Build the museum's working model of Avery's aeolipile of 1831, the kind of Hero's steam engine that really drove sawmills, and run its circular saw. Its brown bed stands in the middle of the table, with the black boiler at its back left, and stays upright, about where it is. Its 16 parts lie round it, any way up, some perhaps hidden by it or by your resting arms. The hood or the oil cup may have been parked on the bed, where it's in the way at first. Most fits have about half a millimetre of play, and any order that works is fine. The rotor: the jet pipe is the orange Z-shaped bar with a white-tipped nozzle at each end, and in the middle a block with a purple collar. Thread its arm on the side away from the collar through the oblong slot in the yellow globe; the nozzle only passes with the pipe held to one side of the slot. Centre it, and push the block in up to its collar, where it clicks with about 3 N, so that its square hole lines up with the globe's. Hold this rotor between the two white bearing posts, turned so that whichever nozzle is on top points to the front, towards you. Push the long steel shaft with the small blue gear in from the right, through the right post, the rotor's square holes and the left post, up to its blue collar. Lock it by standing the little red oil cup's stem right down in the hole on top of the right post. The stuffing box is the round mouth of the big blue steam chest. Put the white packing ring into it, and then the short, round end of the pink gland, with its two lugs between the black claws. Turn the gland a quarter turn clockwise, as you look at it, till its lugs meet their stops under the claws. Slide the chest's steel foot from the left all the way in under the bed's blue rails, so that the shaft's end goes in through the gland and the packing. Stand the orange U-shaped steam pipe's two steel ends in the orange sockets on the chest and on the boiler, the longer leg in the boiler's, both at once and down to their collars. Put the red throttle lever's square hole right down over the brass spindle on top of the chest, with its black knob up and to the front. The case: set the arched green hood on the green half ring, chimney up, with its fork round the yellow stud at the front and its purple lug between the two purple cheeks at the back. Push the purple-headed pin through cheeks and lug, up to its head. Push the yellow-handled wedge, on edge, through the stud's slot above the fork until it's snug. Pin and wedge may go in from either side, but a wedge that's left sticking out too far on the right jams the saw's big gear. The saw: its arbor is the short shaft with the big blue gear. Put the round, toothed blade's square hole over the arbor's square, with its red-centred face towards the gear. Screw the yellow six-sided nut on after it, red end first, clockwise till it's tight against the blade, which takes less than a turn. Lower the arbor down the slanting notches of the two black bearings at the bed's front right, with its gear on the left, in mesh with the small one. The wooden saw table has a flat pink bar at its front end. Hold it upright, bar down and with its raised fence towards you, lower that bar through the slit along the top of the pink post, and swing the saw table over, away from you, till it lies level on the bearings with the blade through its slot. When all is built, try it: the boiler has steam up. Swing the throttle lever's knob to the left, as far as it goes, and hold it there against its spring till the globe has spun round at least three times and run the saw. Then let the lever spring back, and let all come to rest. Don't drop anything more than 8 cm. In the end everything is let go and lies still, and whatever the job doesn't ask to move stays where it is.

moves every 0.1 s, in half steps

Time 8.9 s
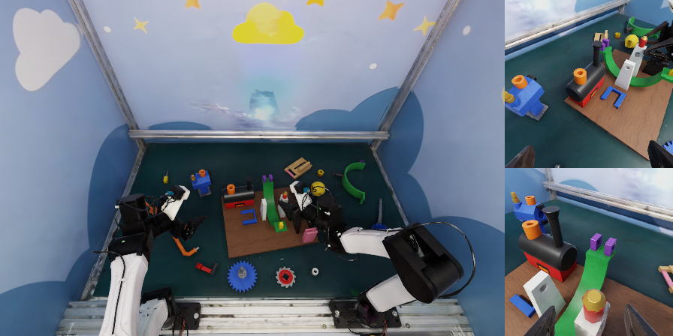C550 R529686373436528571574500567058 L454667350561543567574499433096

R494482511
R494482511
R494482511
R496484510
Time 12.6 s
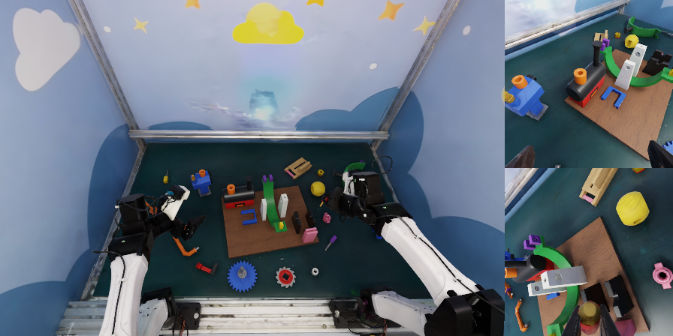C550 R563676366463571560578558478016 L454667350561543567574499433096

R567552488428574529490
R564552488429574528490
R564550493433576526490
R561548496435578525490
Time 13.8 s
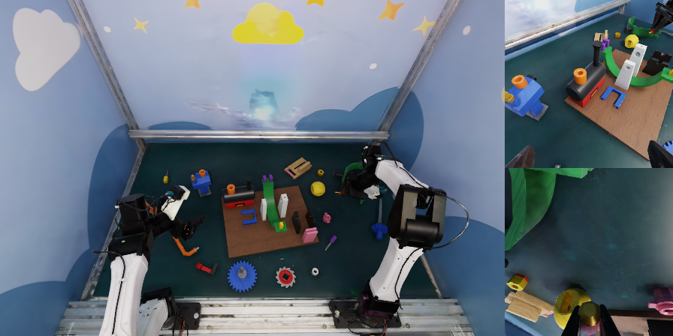C550 R592705389476595520481515403016 L454667350561543567574499433096

R532582504463538505490
R524568493472526503490
R511546477479516501490
R507532476484510498490
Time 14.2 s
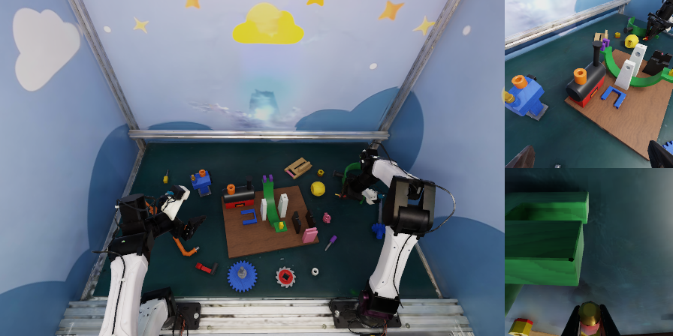C550 R595714392475596514469506405016 L454667350561543567574499433096

R507520476487506499490
R506520472486504497490
R506520469484504498490
R504520468484504498490
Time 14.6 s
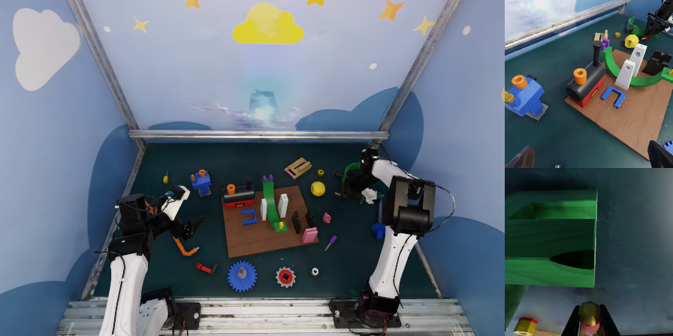C550 R595714393475595516468507406016 L454667350561543567574499433096

R504520468483504497490
R506520466483504497490
R504520468484502498490
R504516470487502499490
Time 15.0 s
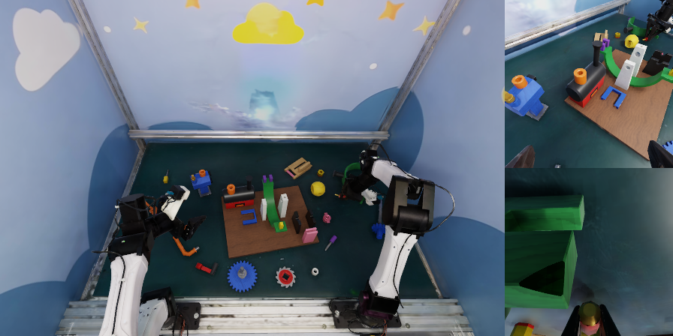C550 R595715391474596513467504406016 L454667350561543567574499433096

R504512476489500497490
R503506486493500499490
R500502494
R500498500
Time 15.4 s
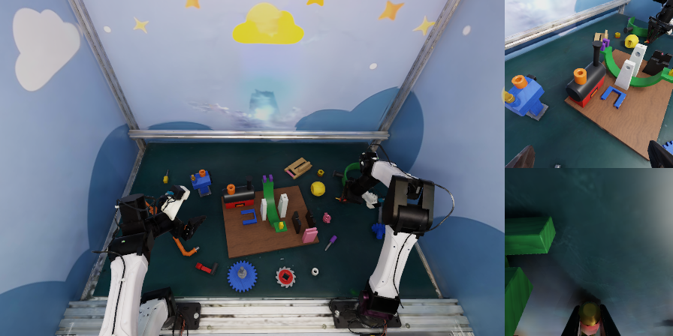C550 R595717389475596509466500406016 L454667350561543567574499433096

hold
R500496503
R500496503
R500496503
R500498503
R500498503
R500498503
R500498503
R500498503
R500498503
R500498503
R500498503
R500498503
R501500504
R501504507504500499490
R500506506
R500510503501500499490
R500510500
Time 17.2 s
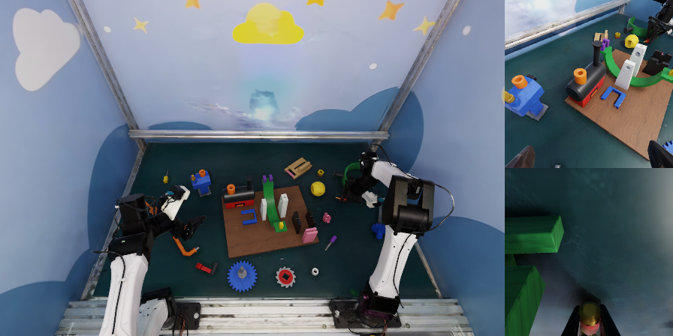C550 R596717390475596510466501406016 L454667350561543567574499433096

R500510497
R500508497
R499508496
R500510497
R499508496
R499508496
R499508496
R500506497
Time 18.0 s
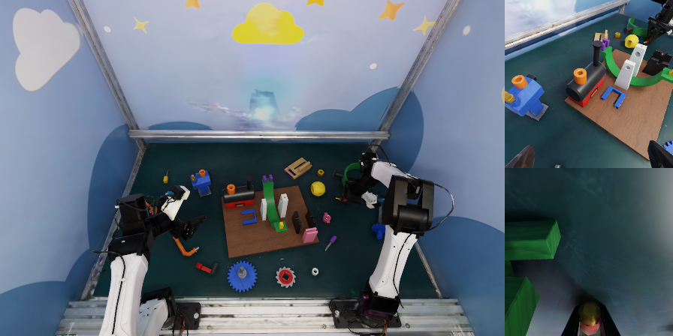C550 R596717389476596510466501406016 L454667350561543567574499433096

hold
R500500500
hold
R500498500
hold
R500498497500500500514
R500498497500500500510
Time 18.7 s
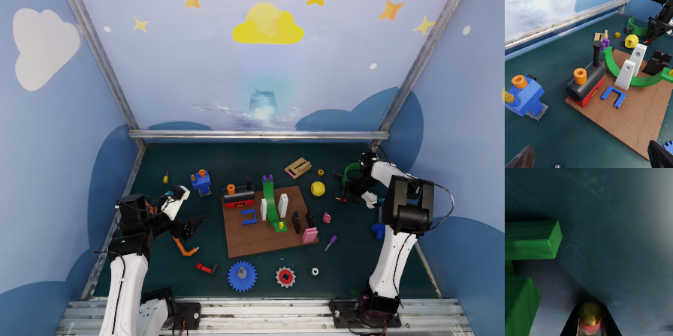C550 R596717390476596510466502406022 L454667350561543567574499433096

R500494492497500500507
R499488484493500501500
R500476480492498500500
R502462476489496497500
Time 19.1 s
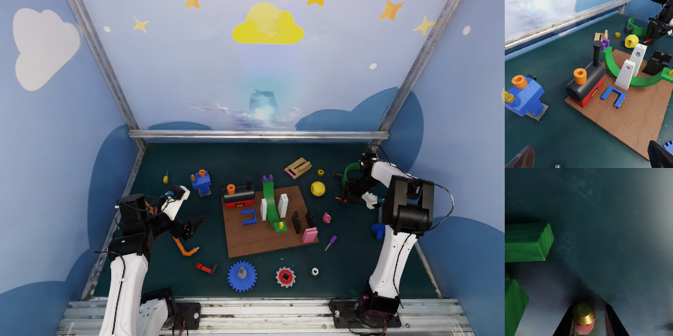C550 R596717388476597508466499406026 L454667350561543567574499433096

R496444487490490493509
R489430497492484489509
R473424507493474484519
R452428508490464482514
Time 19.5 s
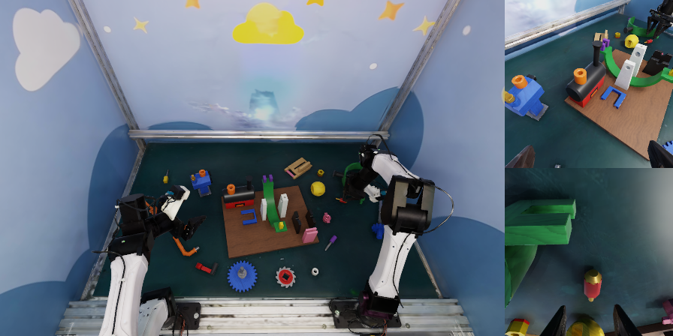C550 R595708390481598505472500404044 L454667350561543567574499433096

R433434507487458479522
R428440504485454476515
R429442502487456476523
R431442504490458476516
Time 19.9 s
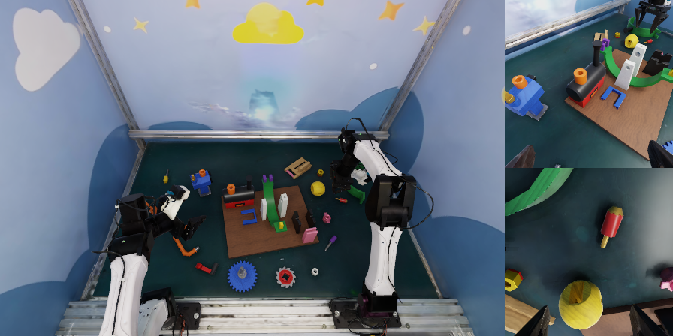C550 R582699396491600501494501400072 L454667350561543567574499433096

R445454504494466483520
R460468503496474487512
R476482498496482490507
R484488498497486491500
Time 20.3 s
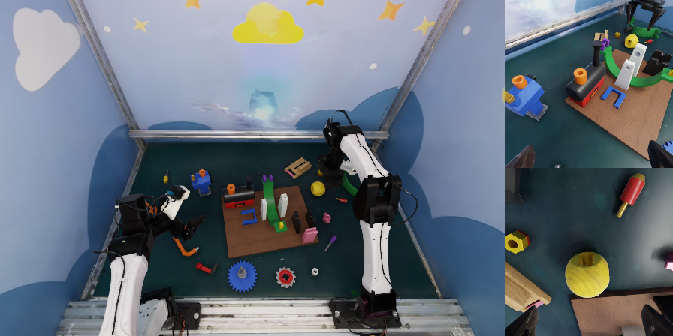C550 R574695399496600501506501400088 L454667350561543567574499433096

R490488499500490494500
R486490500501490496506
R483492503501490496506
R482494504501488496500
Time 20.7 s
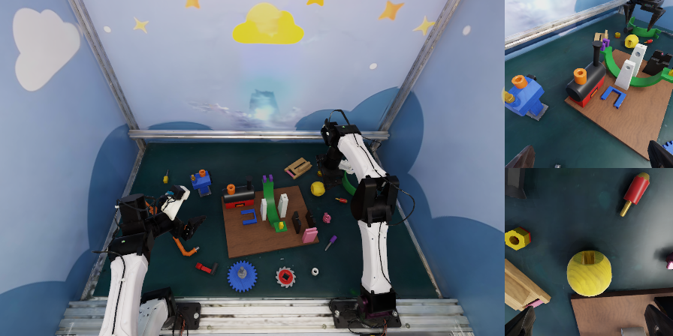C550 R572695400498600502509502400094 L454667350561543567574499433096

R486496503500490497500
R490500499500492497500
R494504497500494497500
R496502499500494497500
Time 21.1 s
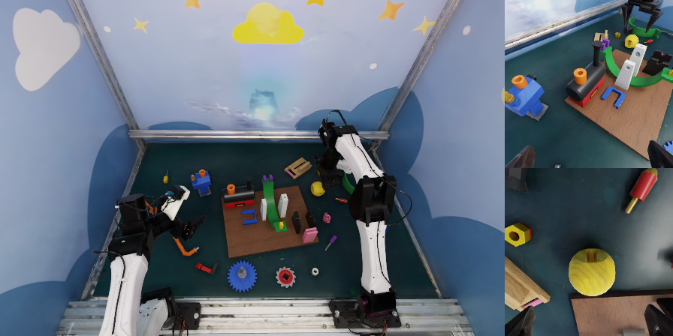C550 R571696400498600501511501401094 L454667350561543567574499433096

R496500499
R494494500
R494494500
R494494500
R494494500
R494494500
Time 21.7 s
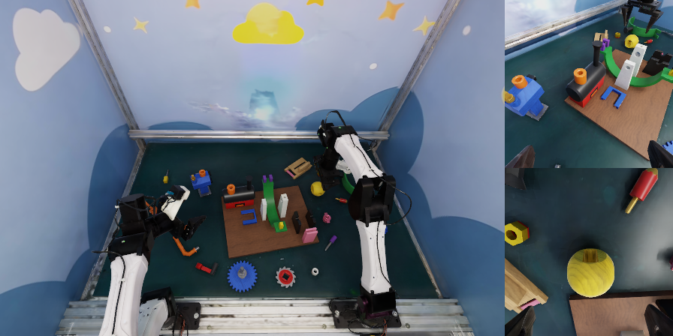C550 R571696400499600501513501401094 L454667350561543567574499433096

R497494500
R500494500
R501496501
R501496501
R501496501
R501496501
R501496501
R501496501
R501496501
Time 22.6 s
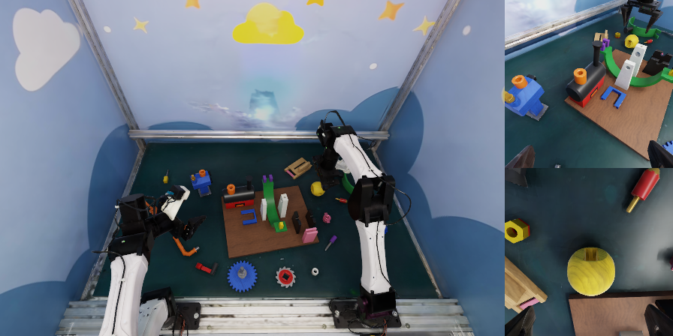C550 R570696400499600501514501401094 L454667350561543567574499433096

R500496500
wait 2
R500504508504502501500
R500510517508500500500
R498528521510500501500
R498544518510500501500
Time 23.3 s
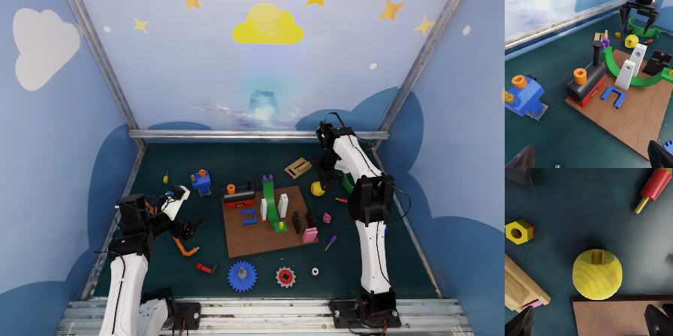C550 R570699402499600503514503401094 L454667350561543567574499433096

R500550508506500500500
R501538504
R500524503506500500500
R500510503506500500500
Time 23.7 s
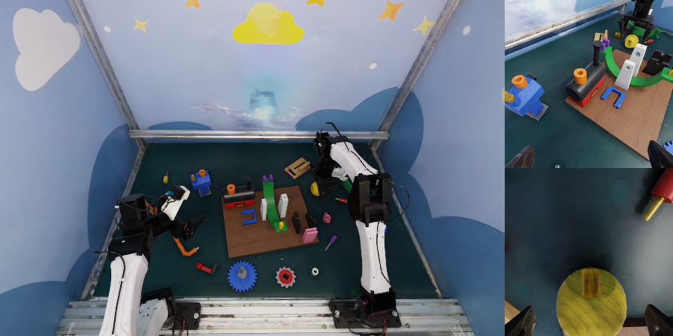C550 R571708400500600500514500401094 L454667350561543567574499433096

R499502504508500500500
R500506500506500500500
R500508494
R499502499503500500500
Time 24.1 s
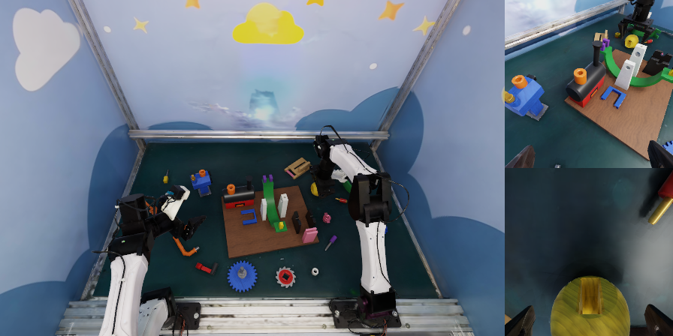C550 R571711400500600500514500401094 L454667350561543567574499433096

R500500500
R500498500
R500502500
hold
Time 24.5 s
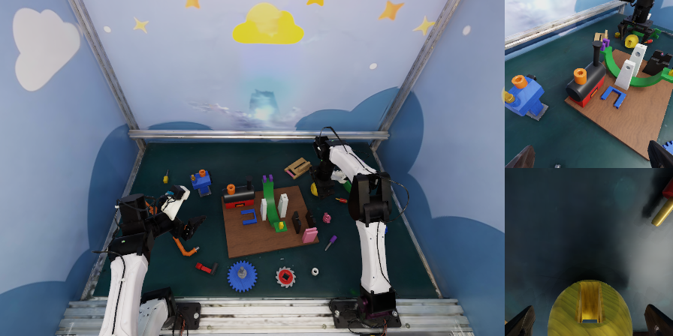C550 R571713400500600500514500401094 L454667350561543567574499433096

hold
R499496499
R500494497
R500492497
